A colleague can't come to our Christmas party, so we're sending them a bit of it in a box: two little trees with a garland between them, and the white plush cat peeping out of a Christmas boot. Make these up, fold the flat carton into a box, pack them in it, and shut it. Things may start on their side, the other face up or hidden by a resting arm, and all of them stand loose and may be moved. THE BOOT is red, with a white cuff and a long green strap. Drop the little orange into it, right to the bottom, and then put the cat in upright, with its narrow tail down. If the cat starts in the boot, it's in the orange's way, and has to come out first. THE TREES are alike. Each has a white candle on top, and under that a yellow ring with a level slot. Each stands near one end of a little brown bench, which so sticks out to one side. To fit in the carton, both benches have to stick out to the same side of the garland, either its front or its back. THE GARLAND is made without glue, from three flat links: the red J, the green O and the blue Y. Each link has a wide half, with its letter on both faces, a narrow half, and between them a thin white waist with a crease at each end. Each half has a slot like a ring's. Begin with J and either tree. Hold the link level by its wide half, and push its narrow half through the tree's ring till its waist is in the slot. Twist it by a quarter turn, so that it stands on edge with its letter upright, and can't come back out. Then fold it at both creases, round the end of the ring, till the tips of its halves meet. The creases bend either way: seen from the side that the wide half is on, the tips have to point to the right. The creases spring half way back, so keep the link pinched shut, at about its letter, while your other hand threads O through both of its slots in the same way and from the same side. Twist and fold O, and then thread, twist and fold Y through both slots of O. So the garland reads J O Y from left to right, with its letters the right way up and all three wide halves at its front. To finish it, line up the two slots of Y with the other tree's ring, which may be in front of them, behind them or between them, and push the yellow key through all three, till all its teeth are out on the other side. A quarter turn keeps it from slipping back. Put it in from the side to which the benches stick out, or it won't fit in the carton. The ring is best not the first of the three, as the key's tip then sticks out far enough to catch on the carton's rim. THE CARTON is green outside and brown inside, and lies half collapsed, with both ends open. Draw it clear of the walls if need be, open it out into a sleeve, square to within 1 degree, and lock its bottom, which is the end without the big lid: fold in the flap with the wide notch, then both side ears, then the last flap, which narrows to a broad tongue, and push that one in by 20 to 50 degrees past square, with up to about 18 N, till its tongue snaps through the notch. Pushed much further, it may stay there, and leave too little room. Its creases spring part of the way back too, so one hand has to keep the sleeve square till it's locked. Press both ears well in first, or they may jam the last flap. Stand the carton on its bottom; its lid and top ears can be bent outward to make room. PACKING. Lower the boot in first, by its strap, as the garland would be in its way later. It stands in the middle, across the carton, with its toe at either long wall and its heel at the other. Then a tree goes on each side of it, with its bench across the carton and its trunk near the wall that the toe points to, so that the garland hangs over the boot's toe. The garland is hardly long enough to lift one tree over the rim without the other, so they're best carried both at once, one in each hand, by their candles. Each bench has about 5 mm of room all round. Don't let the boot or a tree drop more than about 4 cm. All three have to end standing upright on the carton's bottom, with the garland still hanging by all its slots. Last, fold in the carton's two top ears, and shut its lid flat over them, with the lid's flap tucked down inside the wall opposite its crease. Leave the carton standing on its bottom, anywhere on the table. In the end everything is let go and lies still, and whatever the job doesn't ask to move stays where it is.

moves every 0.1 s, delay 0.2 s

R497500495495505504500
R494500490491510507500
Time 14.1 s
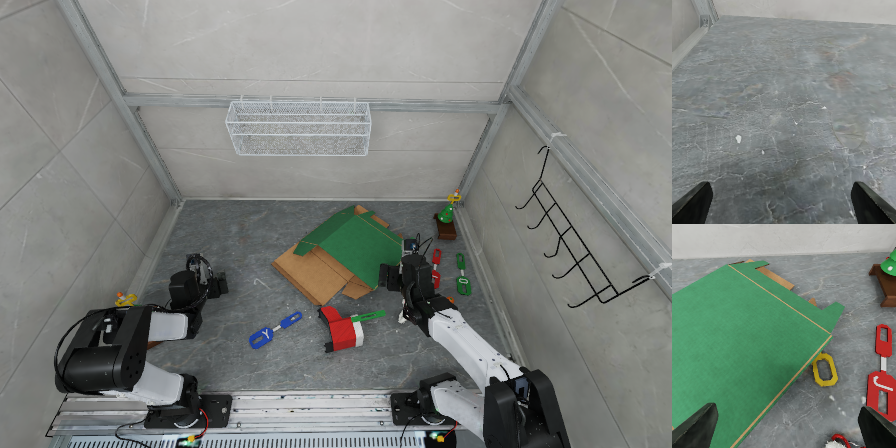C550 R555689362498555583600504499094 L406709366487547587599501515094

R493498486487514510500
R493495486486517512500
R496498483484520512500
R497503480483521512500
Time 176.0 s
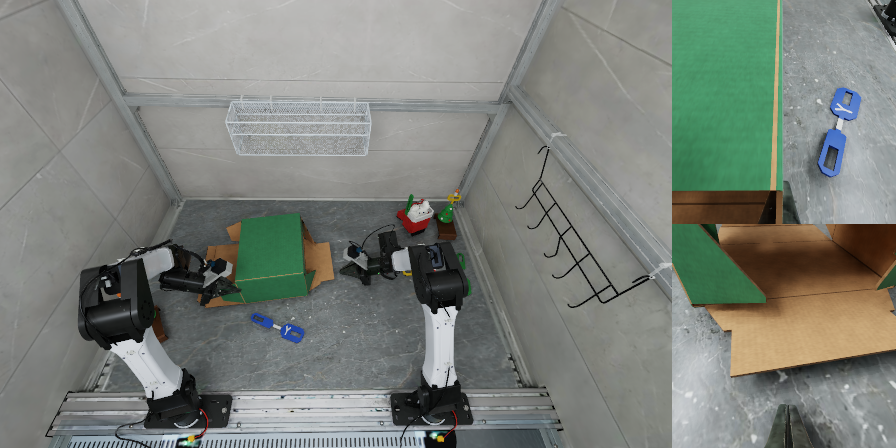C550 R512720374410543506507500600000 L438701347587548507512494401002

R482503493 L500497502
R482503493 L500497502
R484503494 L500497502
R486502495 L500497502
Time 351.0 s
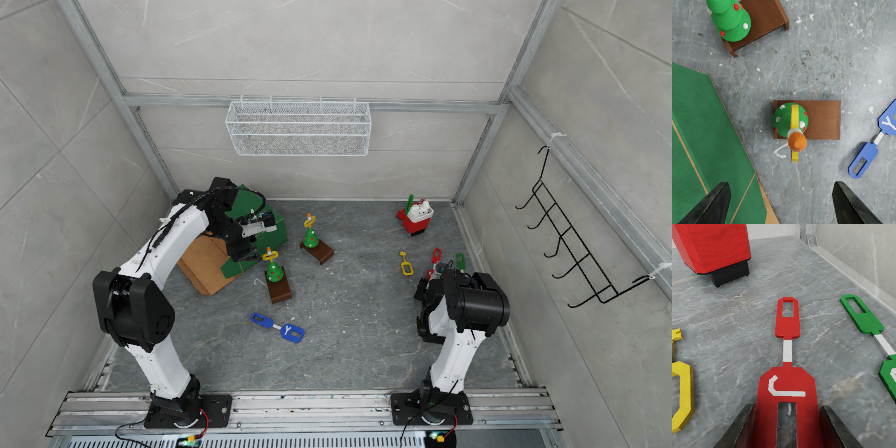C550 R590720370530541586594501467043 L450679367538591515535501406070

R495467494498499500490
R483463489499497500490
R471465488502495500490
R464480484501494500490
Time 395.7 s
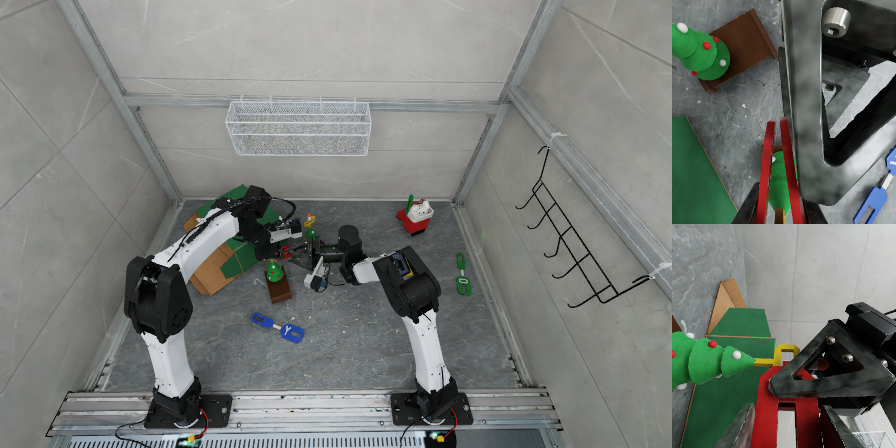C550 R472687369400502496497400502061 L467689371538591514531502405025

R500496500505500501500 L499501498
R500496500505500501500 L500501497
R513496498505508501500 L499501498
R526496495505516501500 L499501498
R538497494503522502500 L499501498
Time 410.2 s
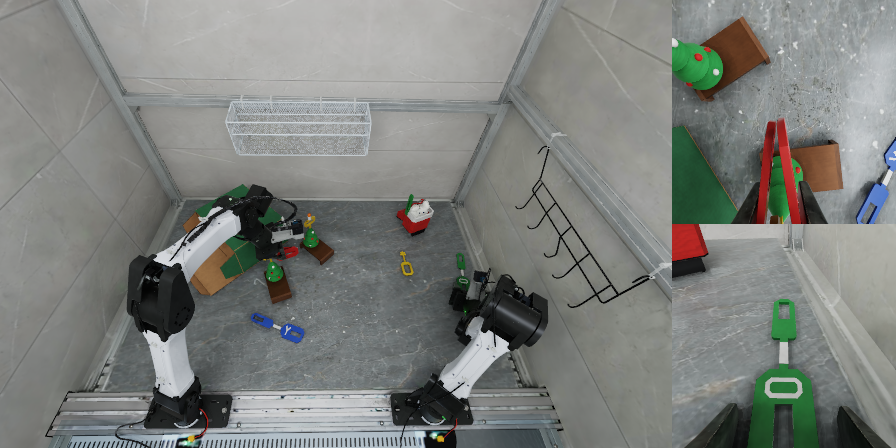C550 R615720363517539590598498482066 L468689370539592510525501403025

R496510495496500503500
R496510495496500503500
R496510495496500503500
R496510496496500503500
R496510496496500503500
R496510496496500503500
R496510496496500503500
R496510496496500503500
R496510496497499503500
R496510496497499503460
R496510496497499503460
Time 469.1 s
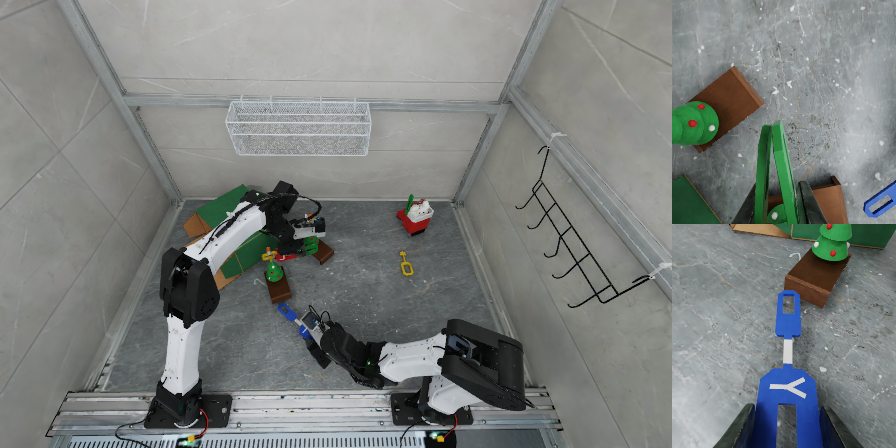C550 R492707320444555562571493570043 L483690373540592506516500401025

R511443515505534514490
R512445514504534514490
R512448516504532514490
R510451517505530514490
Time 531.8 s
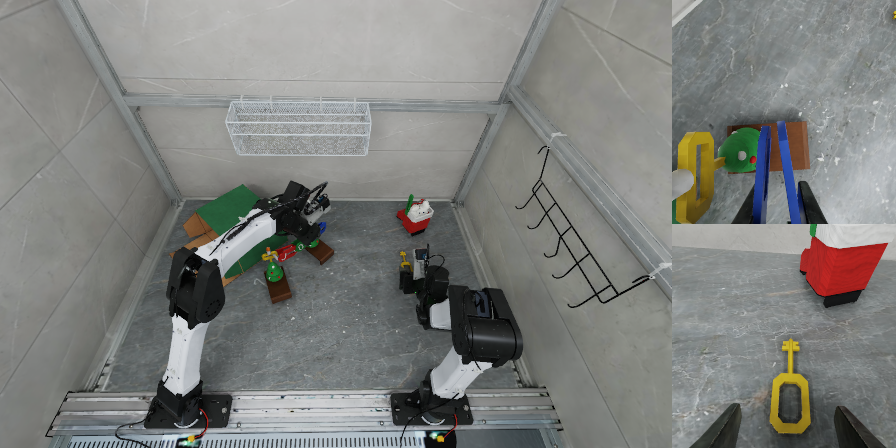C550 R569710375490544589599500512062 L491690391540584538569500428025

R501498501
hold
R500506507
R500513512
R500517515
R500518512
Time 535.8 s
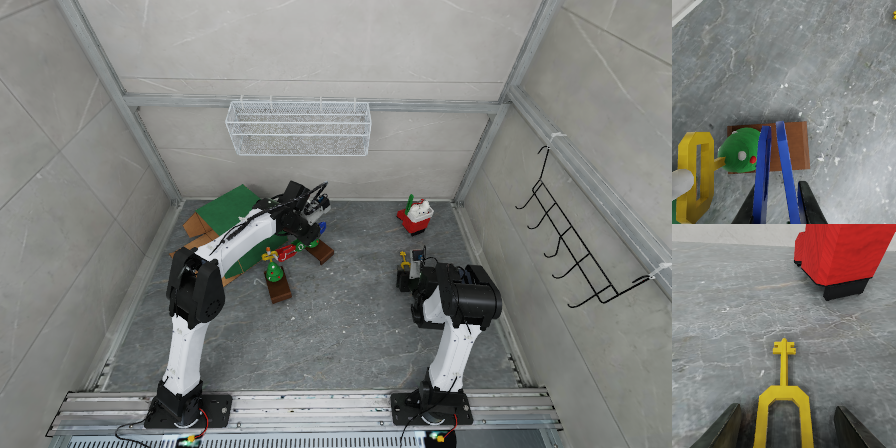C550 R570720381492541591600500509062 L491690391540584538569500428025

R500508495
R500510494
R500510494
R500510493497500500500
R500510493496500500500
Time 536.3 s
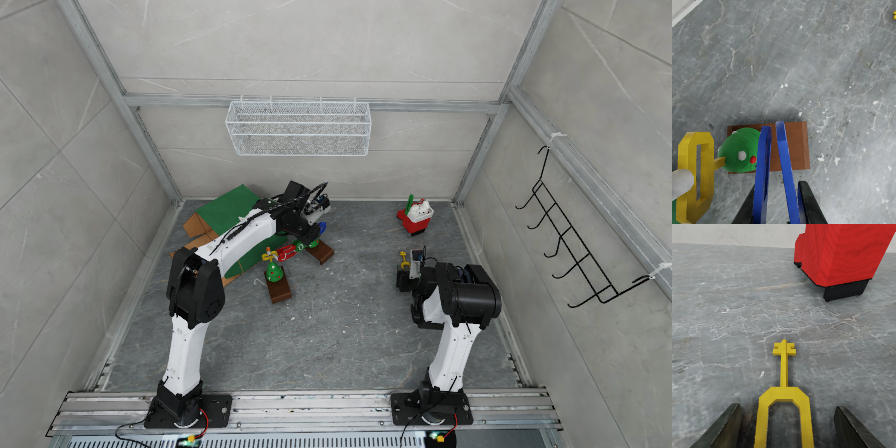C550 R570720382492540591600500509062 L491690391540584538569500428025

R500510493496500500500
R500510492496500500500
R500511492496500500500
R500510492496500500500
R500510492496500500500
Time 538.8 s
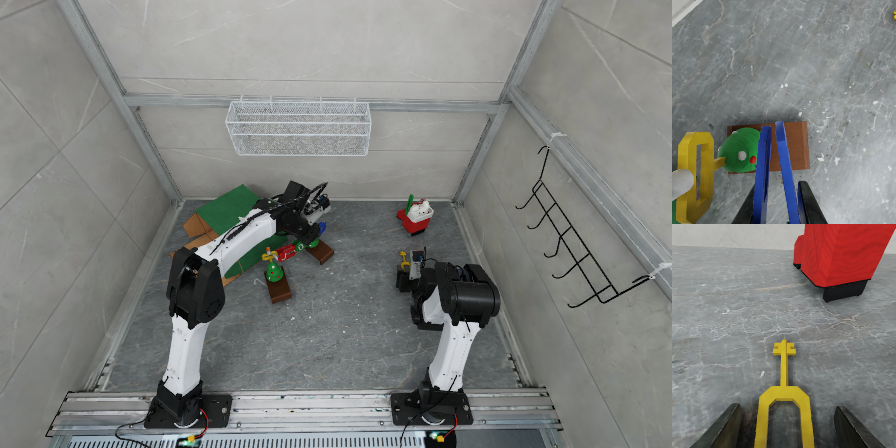C550 R569720381491539592600501509044 L491690391540584538569500428025

R502510495496500499466
R502510495496500499466
R502510495496500499466
R502510495496500499490
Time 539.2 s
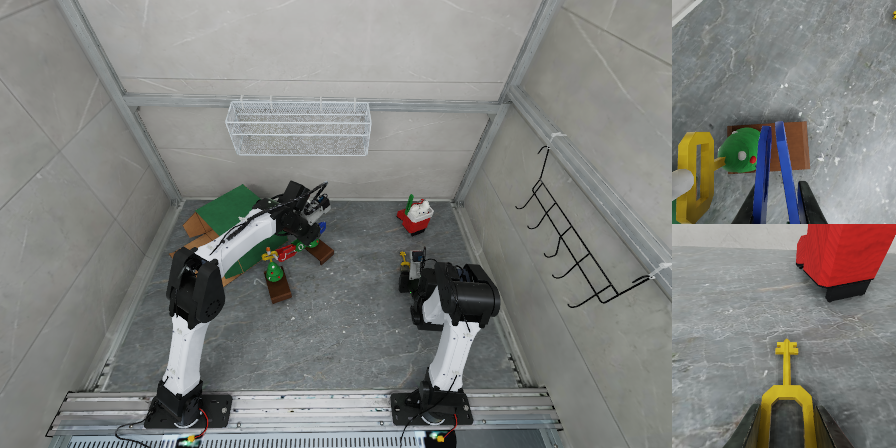C550 R569720381491539592600501510035 L491690391540584538569500428025

R502510495496500499490
R501510495496500499490
R501509495496500499490
R500509495496500500490
R500509495496500500490
R500509496496500500490
R500508496496500500490
R501508496496500500490
R501508496496500500490
R500508496496500500490
R500508496496500500490
R500508496496500500490
R500508496496500500490
R500508496496500500490
R499493495496500500490 L498500501
R497478495496499500490 L497500502
R497472496497499500490 L496500503
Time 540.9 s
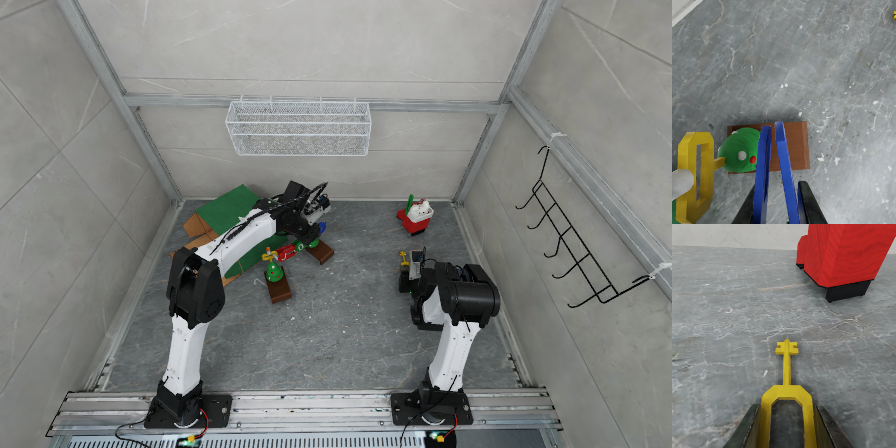C550 R569720381491540591600500510035 L491690391540584538569500428025

R486467499500495500490 L496500503
R474460504505490500490 L495500504
R467455507508487501490 L496500503
R462451509511485501490 L496501504
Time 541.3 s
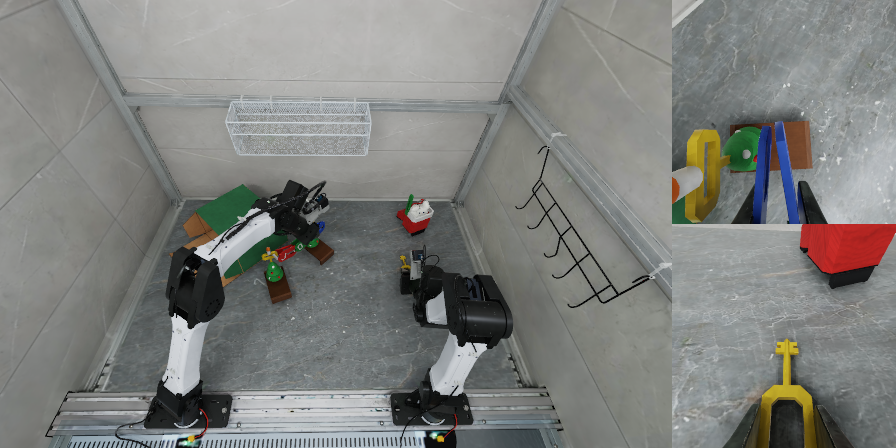C550 R567718376489551585599501512035 L490689392540584538570499428025

R459448512513483502490 L496502504
R457446514514483503490 L496502504
R455442516515482503490 L495503504
R453439516516482504490 L495503504
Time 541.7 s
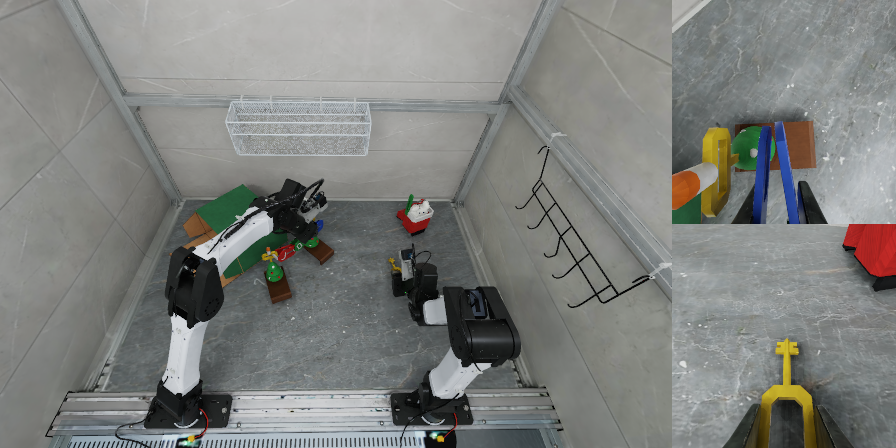C550 R556714373477554581596502527035 L489689393540583538570499429025

R454439516516482504490 L496503503
R453440514516481505490 L497503503
R453440513516481505490 L499504501
R453440513516482506490 L500504501
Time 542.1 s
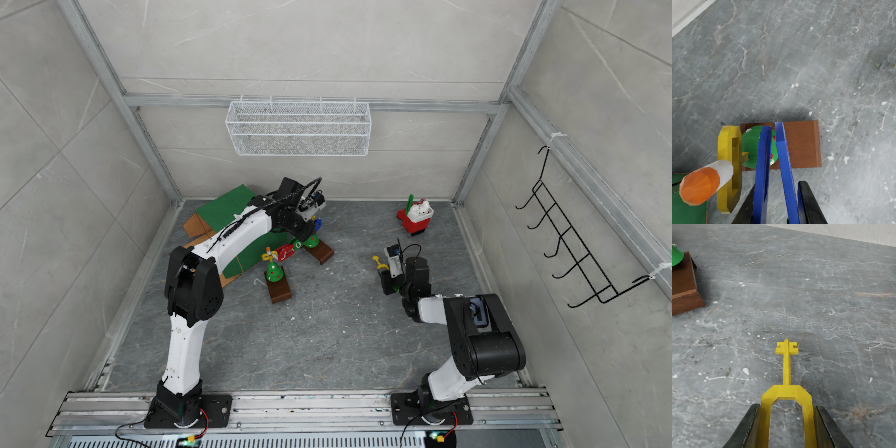C550 R544708372463553576591503542035 L488689394540583538570499429025

R451437512516481506490 L500504501
R450436512516481506490 L500504501
R452436511516482507490 L500503501
R452437511516482507490 L500503501
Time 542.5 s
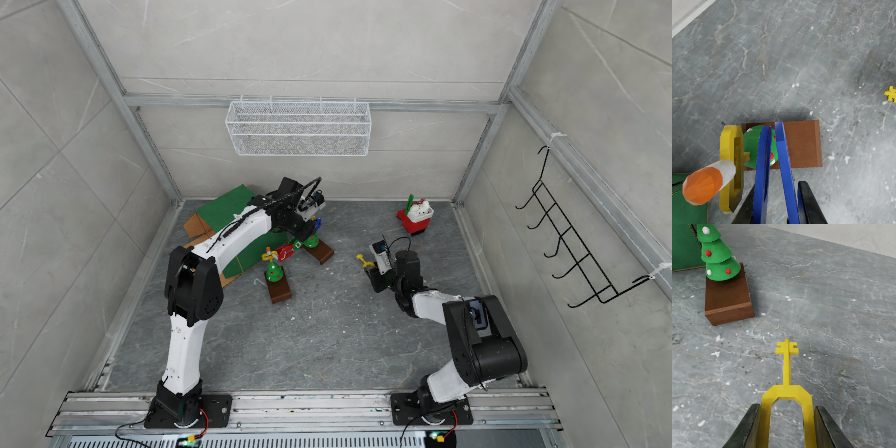C550 R532703371450553568582504557035 L488689394540583538570499429025

R455439512515483507490 L500502500
R463443513515487507490 L500502500
R467449517514490507490
R471457519513493507490
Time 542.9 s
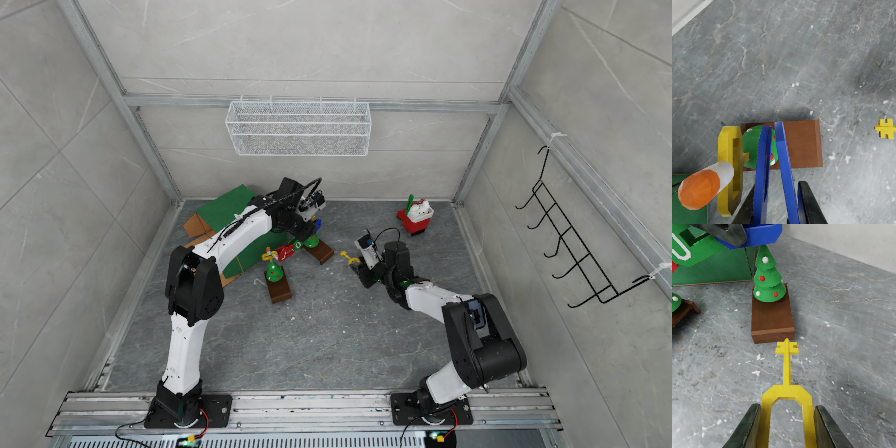C550 R521696371439551561573504569035 L488689394540584538570500428025

R472460521513494507490
R476460521513495507490
R479458521514497507490
R481458522514497508490
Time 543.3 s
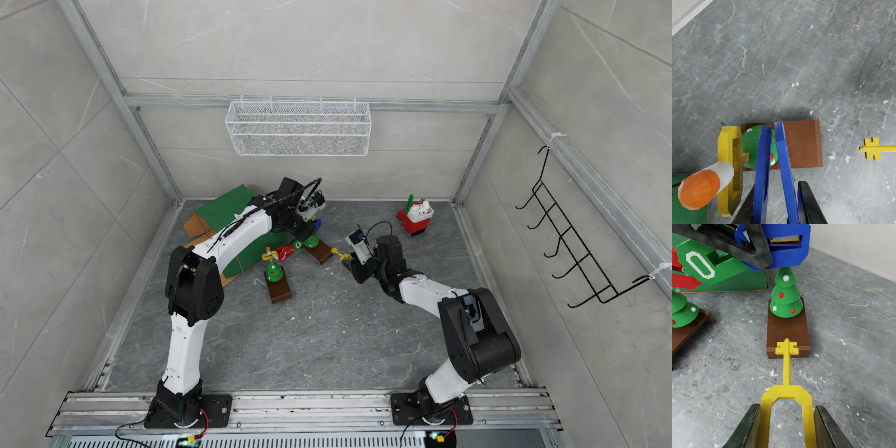C550 R515696372437551558569505572035 L488689394540584538569500428025

R481458522514498508490
R482459523514498508490
R482458523514499508490
R482457523514499508490
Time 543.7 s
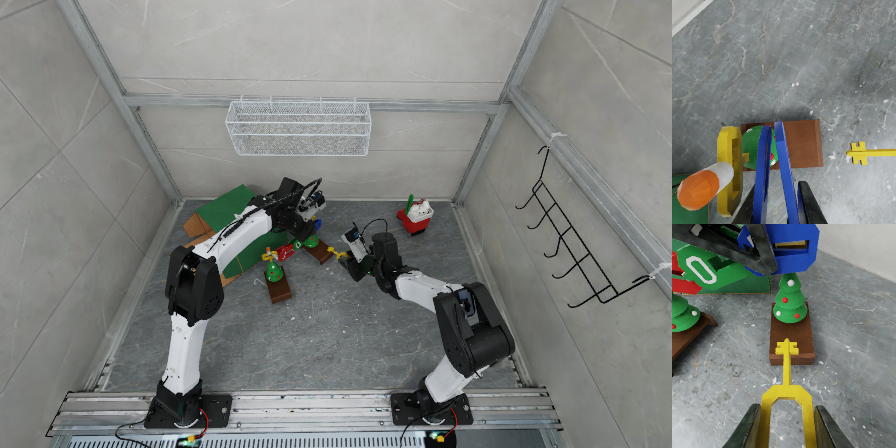C550 R513696374436552557568505573035 L488689394540584538569500428025

R484457521514499508490
R487457520514500508490
R489458519514500508490
R490458518514500507490
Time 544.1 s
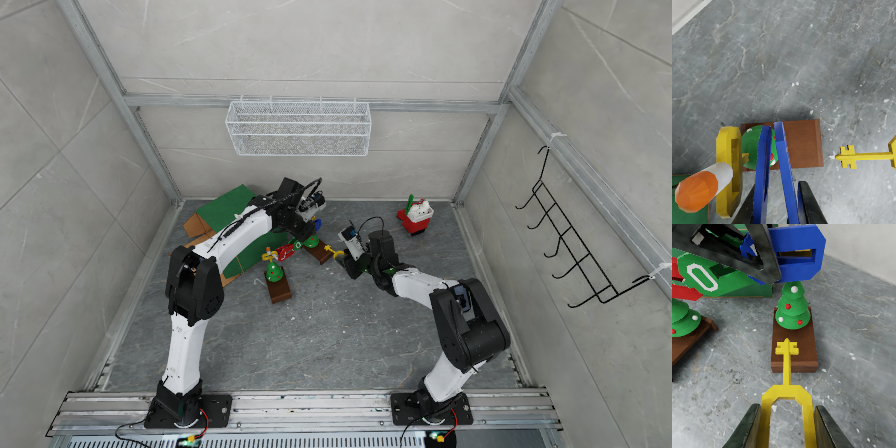C550 R511695375435551556568505574035 L488690394540584538569500428025

R490458518514500508490
R489458518514500508490
R489458518514500508490
R489458518514500508490
R489458518514500508490
R489458518514500508490
R490461517513500507490
R493468513512500506490
R496477509509500504490
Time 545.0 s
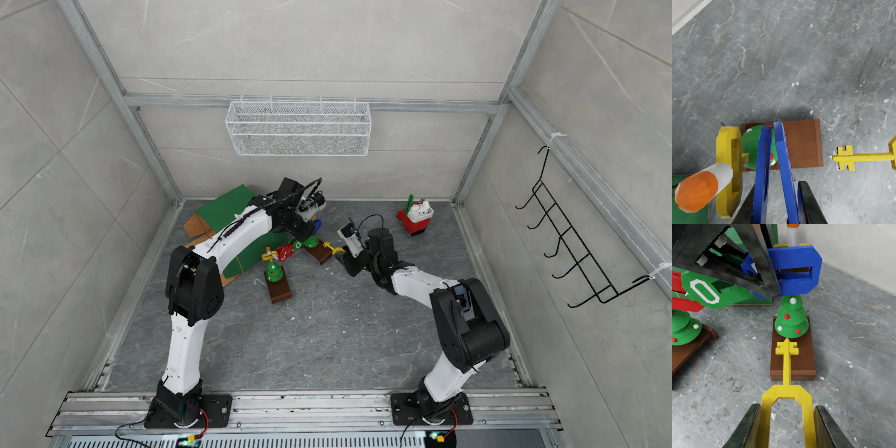C550 R509690378434547559568503574035 L488690394540584538569500428025

R497482506507500504490
R497483506507500503490
R497483506507500503490
R497483506507500503490
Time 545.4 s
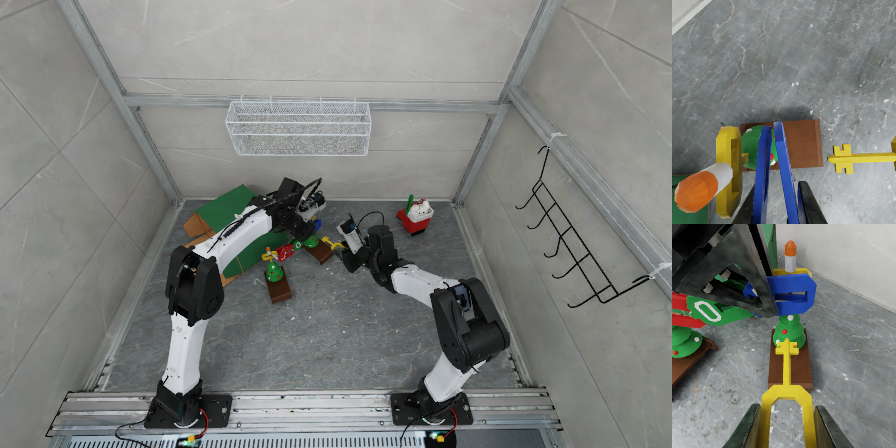C550 R509689378434546559568503574035 L488690394540584538569500428025

R498483506507500503490
R498483506507500503490
R498483506507500503490
R498483506507500503490
R498483506507500503490
R498484505507500503490
R498487504505500502490
R499490503504500502490
R499493501
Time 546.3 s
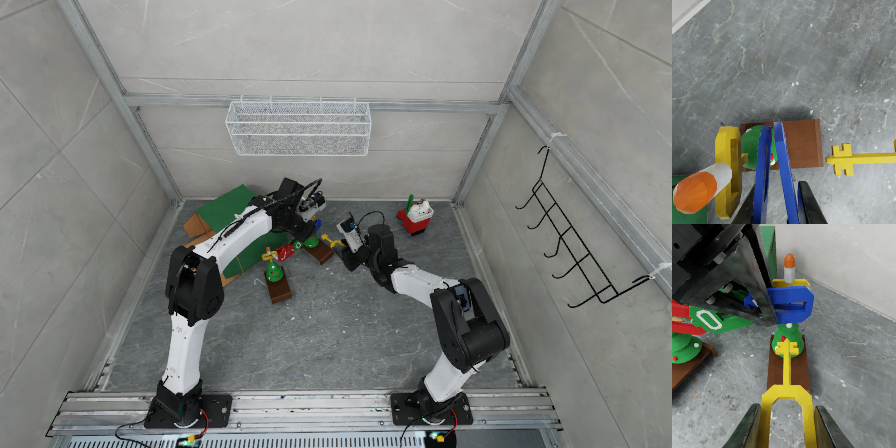C550 R509687379433542561568501574035 L488690394540584538569500428025

R500493501
R500495501
R500496500
R500496500
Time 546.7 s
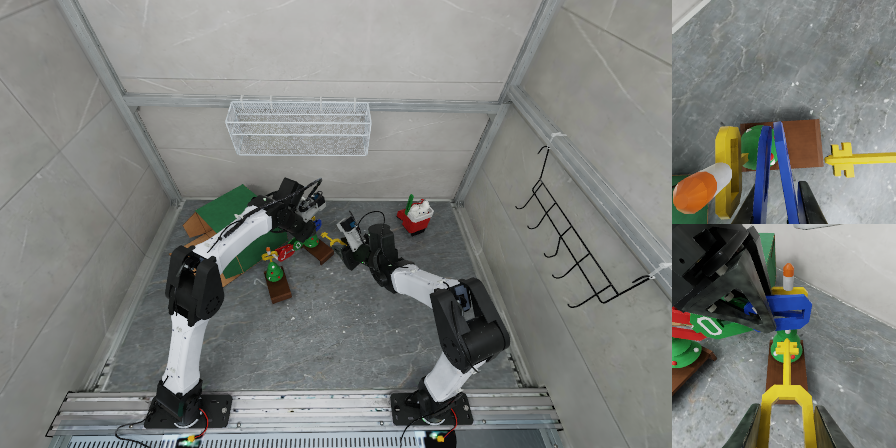C550 R508686380433541562568501574035 L488690394540584538569500428025

R500496500
R500496500
R497495503
R495494505
R493494507502499502490
R492497507
R493503506
R492503506
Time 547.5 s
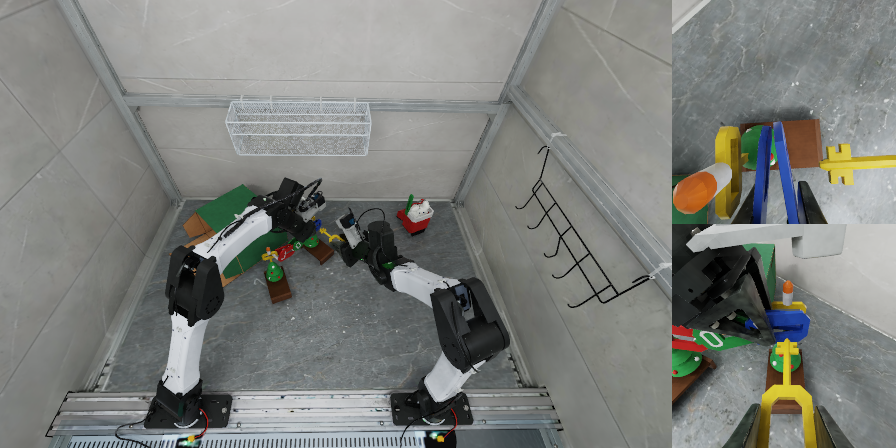C550 R507683382432538563567500574035 L488690394540584538569500428025

R493501506500500501490
R496502504
R498503502
R499504502
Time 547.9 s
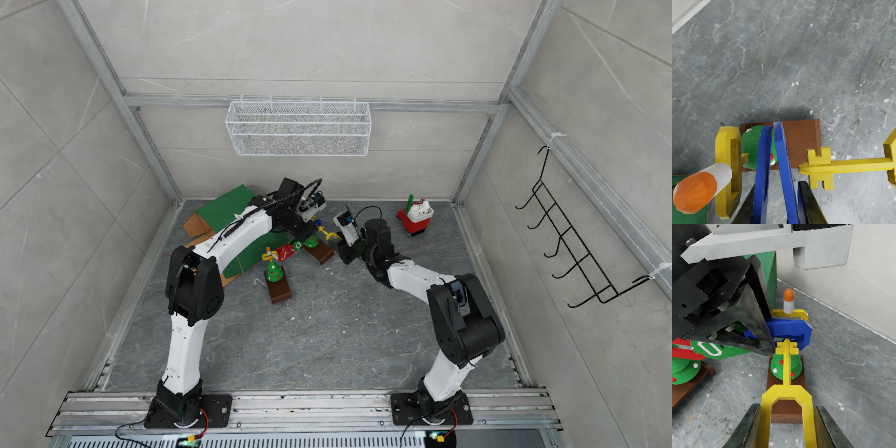C550 R505683383431537562567500574035 L488690394540584538569500428025

R499504501
R499504501
R499504501
R500504501
R500504501
R500504501
R499504501
R499504501
R500504501
R500503501
R500503501
R500503501
R500503501
R500503501
R500503501
R500503501
hold
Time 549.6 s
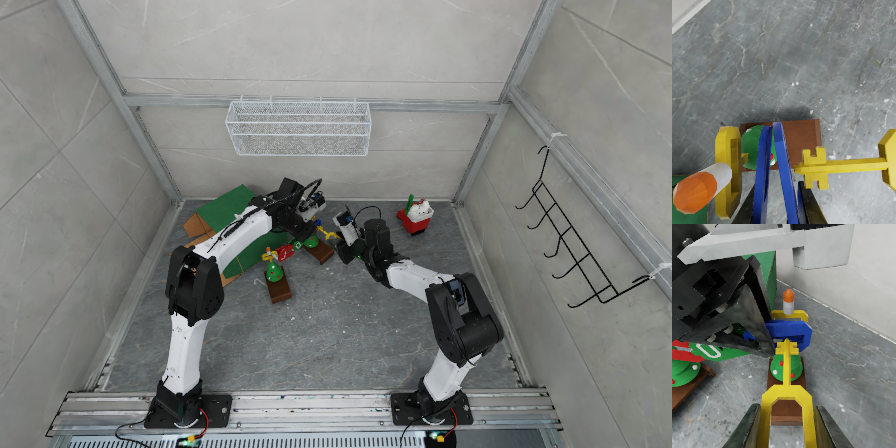C550 R505683383431537562567501574035 L488690394540584538569500428025

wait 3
R499500501
R498500501
R497500502
R496499503
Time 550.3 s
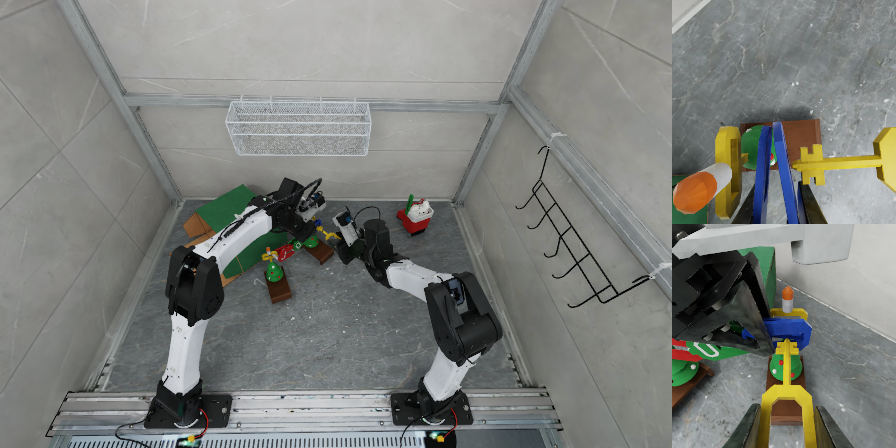C550 R505684384431538562567501574035 L488690394540584538569500428025

R496498503
R496498503
R497499503
R497500503
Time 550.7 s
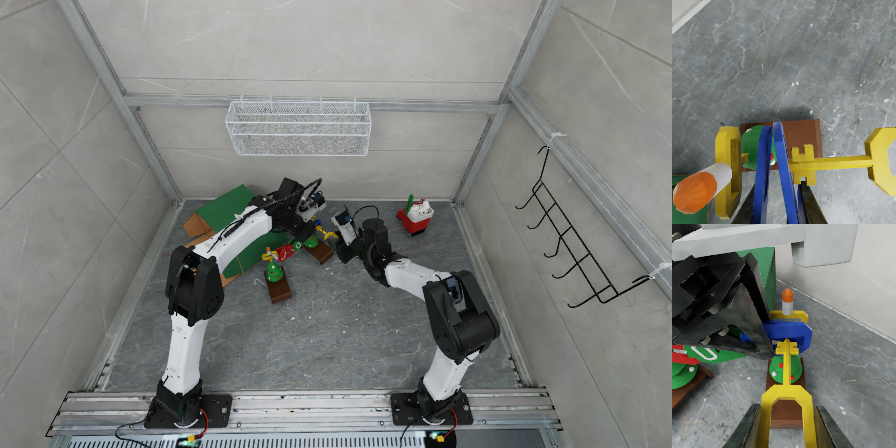C550 R504684384431537562567500574035 L488690394540584538569500428025

R497501503
R496501503
R496500503
R496500503
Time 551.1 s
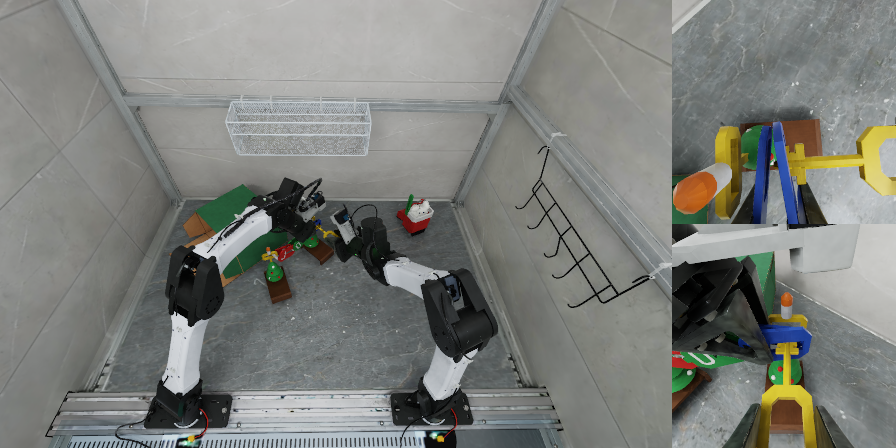C550 R503684386431537562567500574035 L488690394540584538569500428025

R497500503
R497501502
R496501502
R496501502
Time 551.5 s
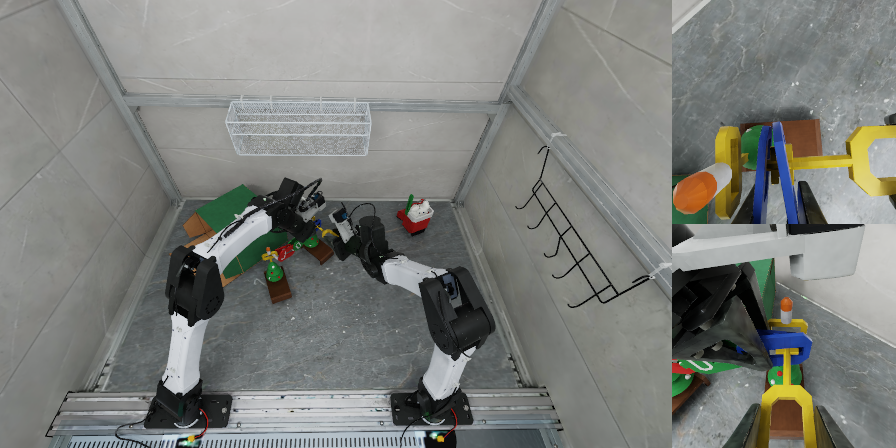C550 R502684387431537563567500574035 L488690394540584538569500428025

R496500503
R497501503
R497501503
R497502502
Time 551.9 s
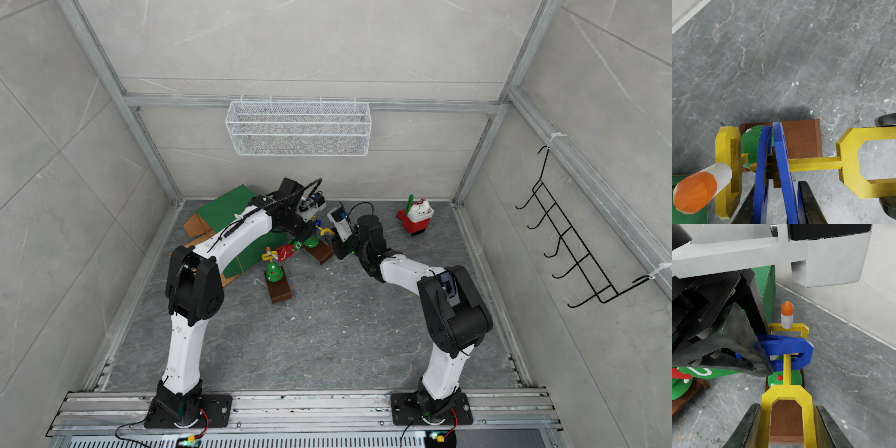C550 R501683388431537563567500574035 L488690394540584538569500428025

R496502502
R496502502
R497502501
R499502500
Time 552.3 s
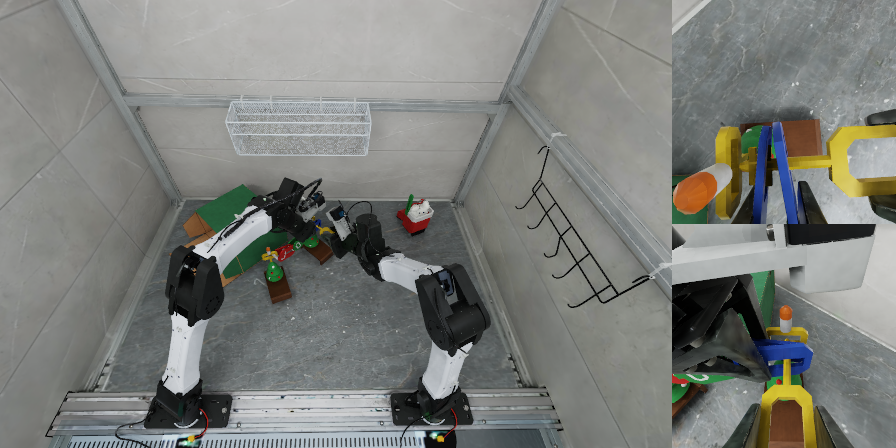C550 R499683389431536563567500574035 L488690394540584538569500428025

R500502499
R500502499
R500502499
R500502499
R500502499
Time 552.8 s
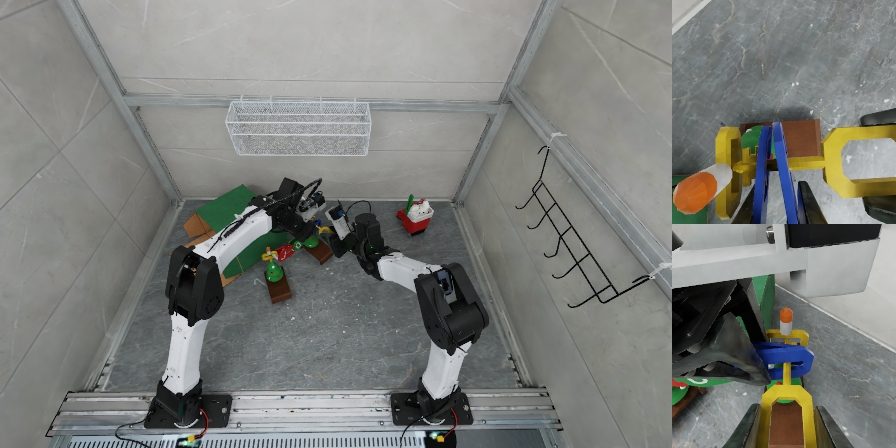C550 R499683389431537563567500574035 L488690394540584538569500428025

R500502499
hold
hold
hold
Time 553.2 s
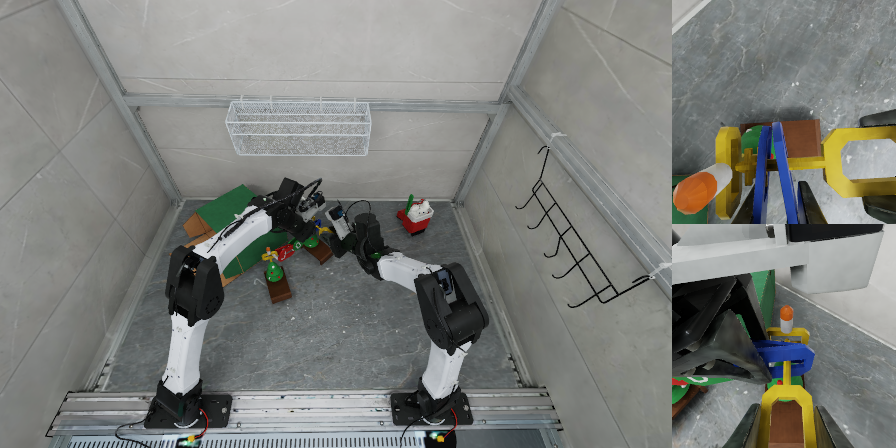C550 R499684389431538562567501574035 L488690394540584538569500428025

hold
R499500501 L499500500
R498500502 L499500500
R497500502499500499490 L498500501
R497501503 L497500501
R497502502 L497500500
R497501503 L497500500500500501490
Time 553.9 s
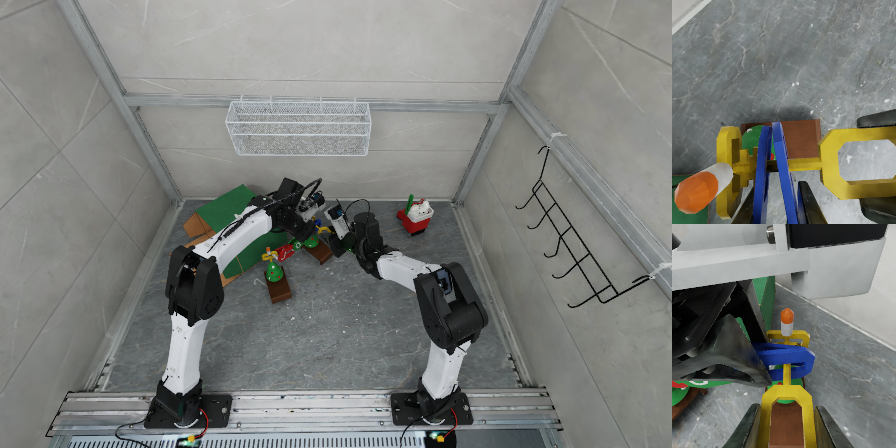C550 R499684389431538562567501574035 L487690394540584538569500428025

R497501503 L498500499
R497501503 L497500500
R497501503 L497500500
R497501503 L496500500
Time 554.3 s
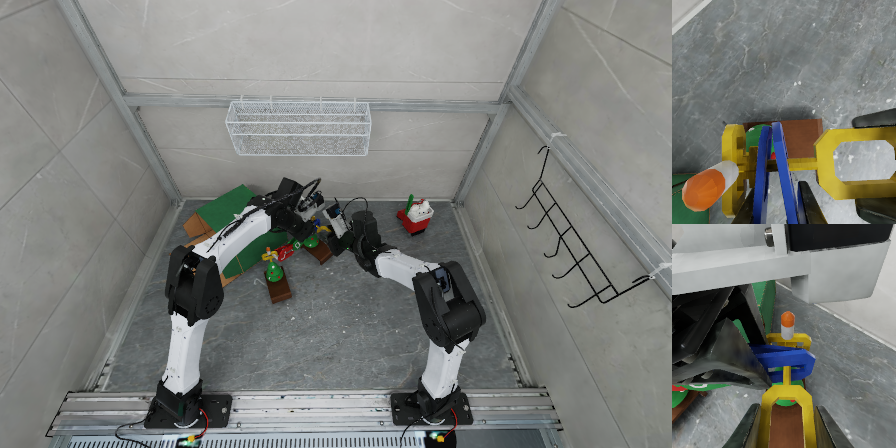C550 R498684390432539562567501574035 L487690394539584538569500428025

R497501503 L495500500501500502490
R497501503500499499490 L495501500
R497501503 L494501500
R497501503 L494499501
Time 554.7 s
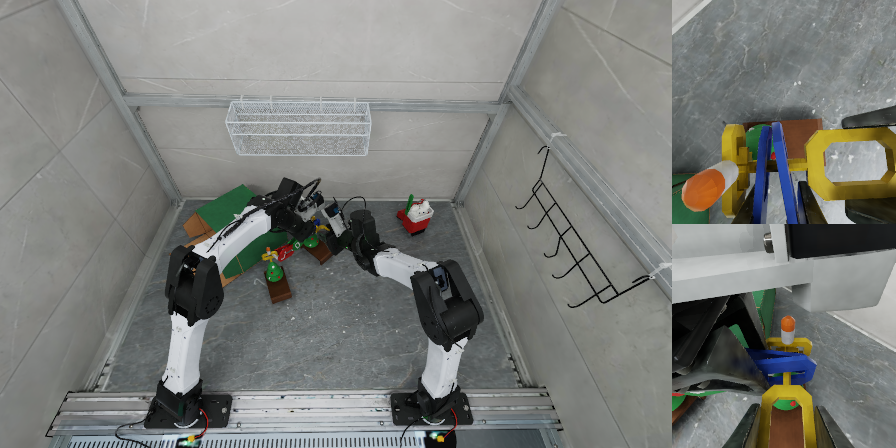C550 R497684391432539562567501574035 L487690394539584538569500428025

R496500503 L493498501
R496499503 L493497501
R496499503 L493497501
R496499503501499499490 L493496501501500502490
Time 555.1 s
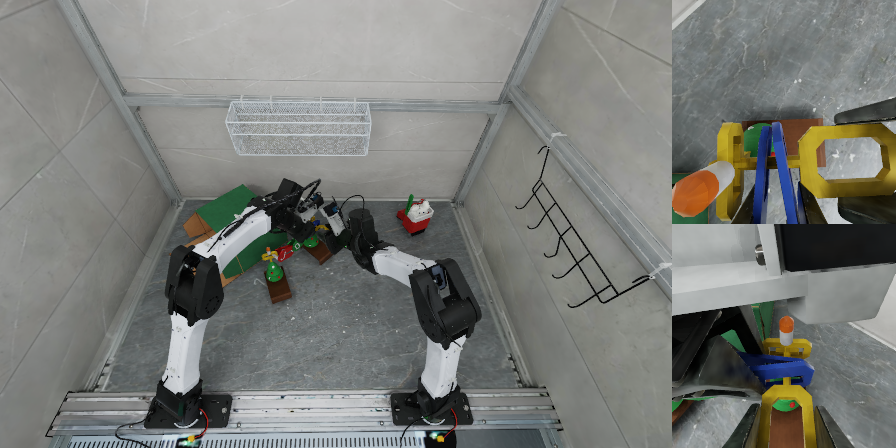C550 R496684392432540561567501574035 L487691394539584537569500428025

R496498503 L493496501
R496498503 L492496501
R496498503 L492496501501500503490
R496498504 L492496500501500503490
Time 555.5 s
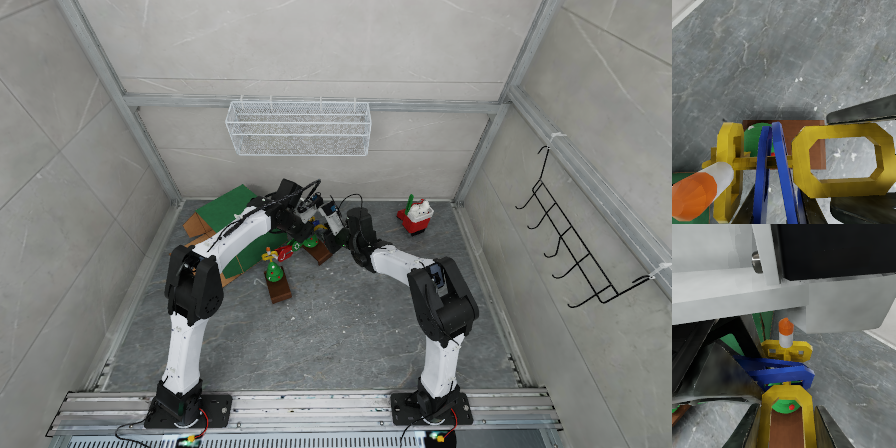C550 R495684393432541561567501574035 L486691394539584537569500428025

R496498503 L493496500
R497498502 L493496500
R498498501 L494496500
R498498500 L494496500
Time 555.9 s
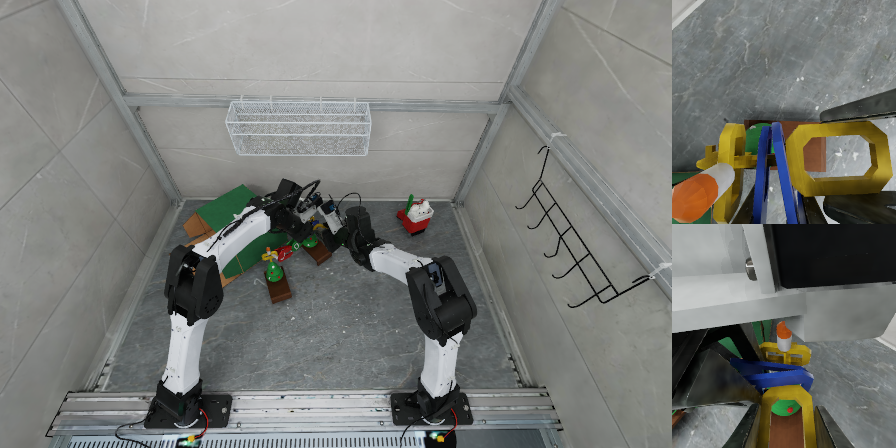C550 R494685393432541561567501574035 L486691394539584537569500428025

R498498500 L494496500
R498498500 L494495500
R498498500 L494496500
R499498500 L494495500
R499498500 L495495500
R499498501 L495495500
R499498501 L495495500
R499498501 L495495500
R499498500 L495495500
R499497501 L495495500
R499497501 L495495501
R500497501 L495495501
R500497501 L497495501
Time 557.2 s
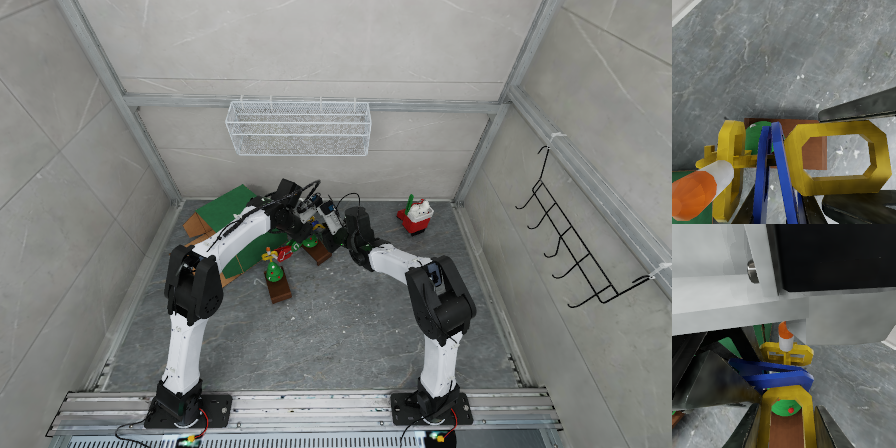C550 R494685393432541561567501574035 L485692394538585537569501427025

R500497501 L497495501
R500497501 L498495501
R500497501 L498495501
R501496501 L498495501
R501497501 L498495501
R500497501 L498495501
R500497501 L498495501
R500497501 L498495501
R500497501 L497494502
R499497502 L497494502
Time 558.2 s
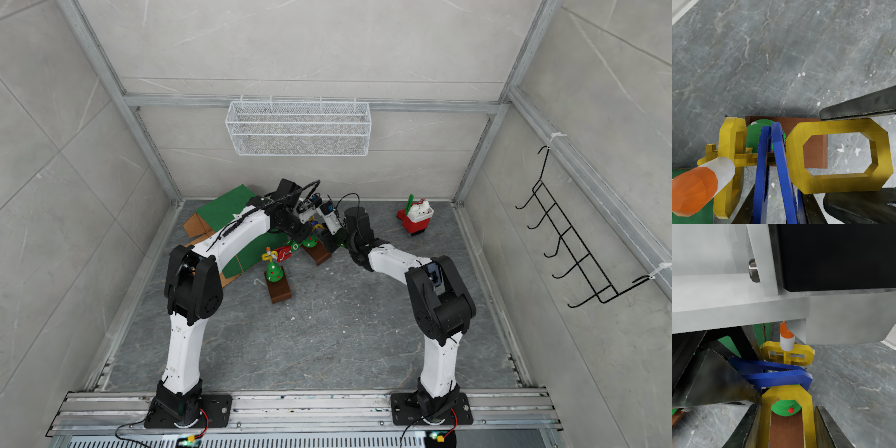C550 R494685393432541561567501575035 L485692394537585537569501427025

R498497502501500500490 L496493502501500498490
R497497502 L497493502
R497497502 L498492501
R497498501501501499490 L500492500501501497490
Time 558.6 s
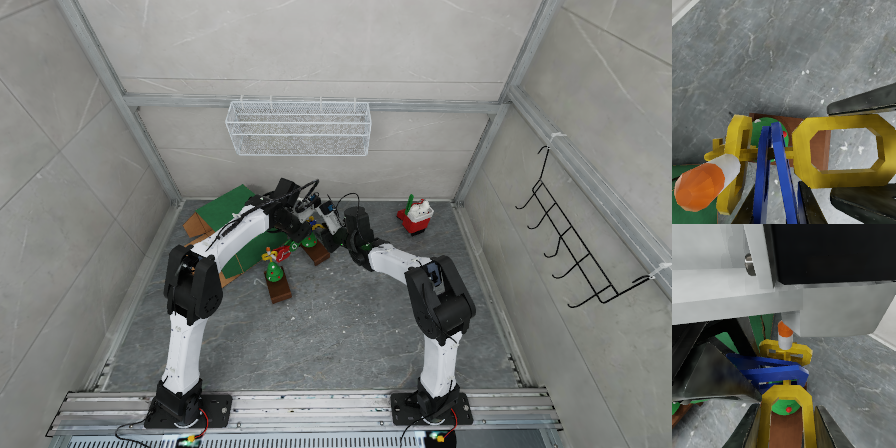C550 R493685394432541561566500575035 L483691395536585537570502428025

R498498501 L502493499500502497490
L503494498500502497490
L503494498
L504494499
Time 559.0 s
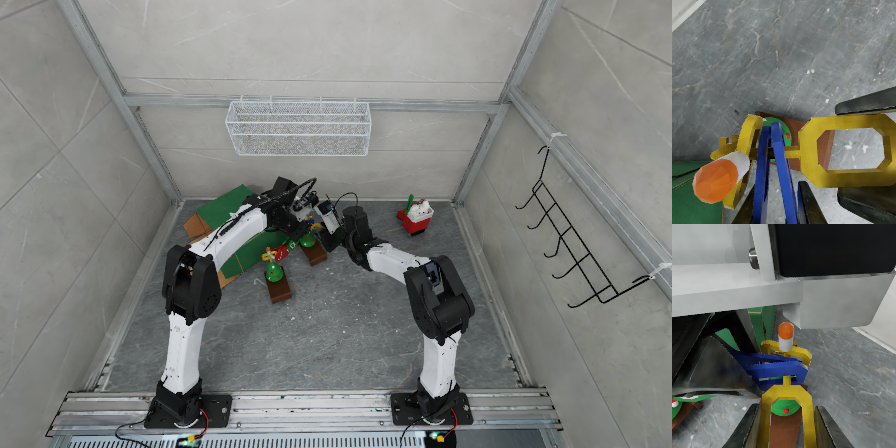C550 R492684394432540561567499575035 L482691395536585537570502429025

L504494499
L504494499
L504494499
L504495498
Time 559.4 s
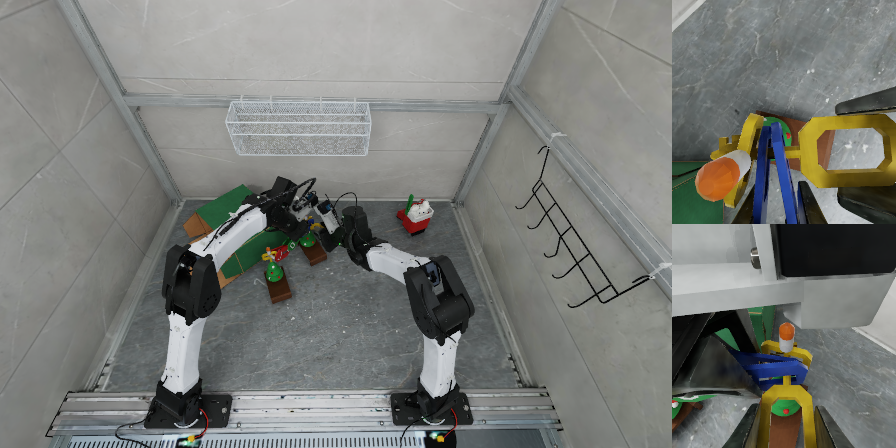C550 R492684394432541561567499575035 L482691395536585537570502429025

L504495498
L504495499
L504495498
L505495498
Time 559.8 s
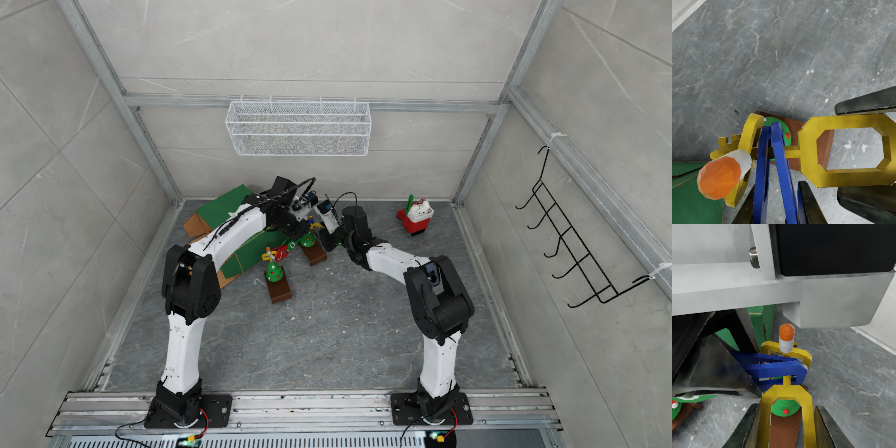C550 R492684394432541561567499575035 L482691395537585537570501428025

L504495499
L504495499
L504495498
L504496499
L504496498
L504495499
L504496498
L504495498
L504496498
L504495499
L504496498
L504495499
L504495499
R499501500 L503496499
R498501501 L502496500500501499490
R497500502 L500496500
R495500502499500500490 L499497500500501500490
R494502502 L499499501
R494503503 L499499501499501501490
R496503502
R498503502 L502499502
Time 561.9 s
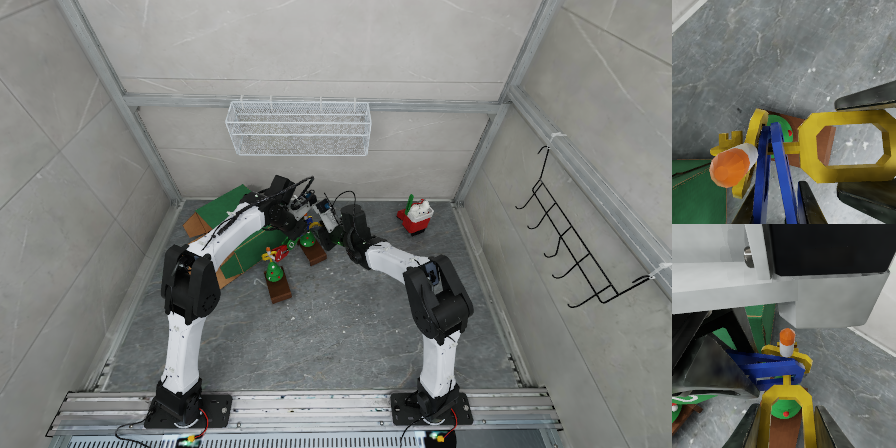C550 R491683394432541561567499574035 L480690395536586536570501428025

R499503501 L504502502
R499503501 L504506502
R499503501 L504506502
R499503501 L504506502
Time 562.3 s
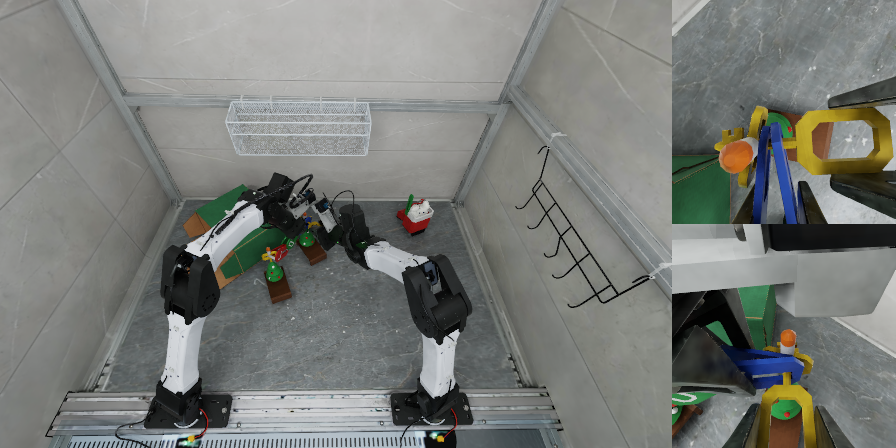C550 R491683394432541561567499575035 L480688395536586536570502428025

R499503501 L504506502
R499503501 L504506502
R499503501 L504506502
R500503501 L504506502
R500503500 L504506502
R500503500 L504506502
R500503500 L504506502
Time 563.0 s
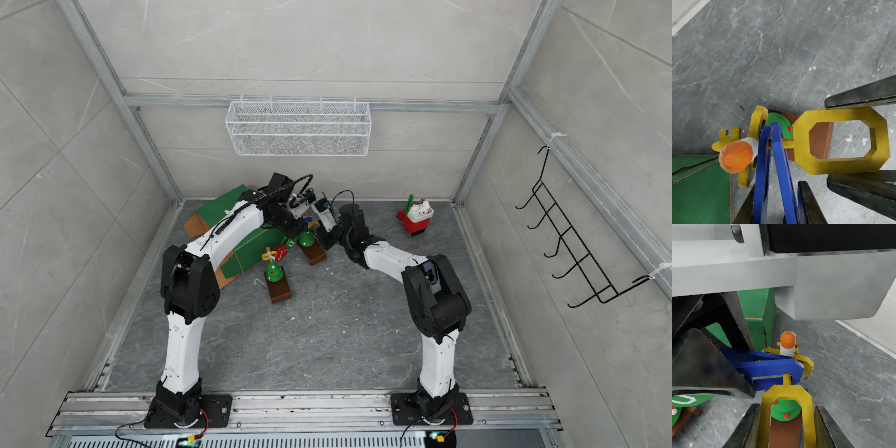C550 R490683395432541561567499575035 L480688395536586536569502428025

R500503500 L504506502
R501503500 L504506502
R500503499 L504505502
R501502499 L504505502
R501503500 L504505502
R501503499 L504505502
R501502500 L504505502
R501502500 L504505501
R501502500 L503504501
R501502499 L502502501
L502501501
L502501501
